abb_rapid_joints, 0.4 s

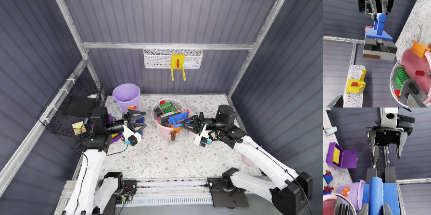R joints 27 59 48 3 -61 -90, 200 -44 348, 6 100 -6, 13 5 99, 16. L joints -2 48 52 -22 67 96, 215 146 364, 35 -93 -12, -21 5 -98, 73. Camera -141 71 878, 64 -2 -76, -2 -100 1
T_ROB_R: MoveAbsJ [26.8,59.4,48.0,3.2,-60.6,-89.7], vmax, fine, tool0;
T_ROB_R: g_MoveTo 16.4;
T_ROB_L: MoveAbsJ [-1.8,48.0,52.4,-21.5,67.0,96.1], vmax, fine, tool0;
T_ROB_L: g_MoveTo 73.5;

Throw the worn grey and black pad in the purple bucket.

T_ROB_R: MoveAbsJ [24.9,57.3,45.0,9.0,-55.8,-88.8], vmax, fine, tool0;
T_ROB_R: g_MoveTo 0.0;
T_ROB_L: MoveAbsJ [-10.9,54.9,49.4,-1.5,61.5,97.6], vmax, fine, tool0;
T_ROB_L: g_MoveTo 72.8;
